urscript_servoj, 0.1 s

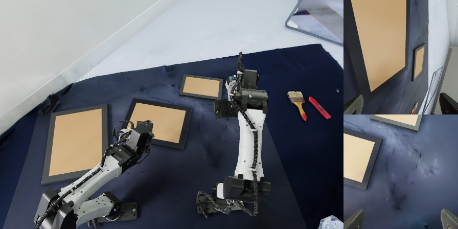R joints -13 78 99 -83 -7 -11, 282 -274 308, 48 1 -88, 0 -100 -1, 93. L joints -41 63 42 -18 -21 -106, 289 60 176, 78 -20 -59, 57 -16 81, 93. Camera -172 -28 982, 56 -3 -83, -8 -100 -2
servoj([-0.2250, 1.3583, 1.7251, -1.4488, -0.1150, -0.1915]) # right
rq_move(3) # right
servoj([-0.7114, 1.0989, 0.7279, -0.3096, -0.3679, -1.8425]) # left
rq_move(2) # left

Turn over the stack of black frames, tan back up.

halt
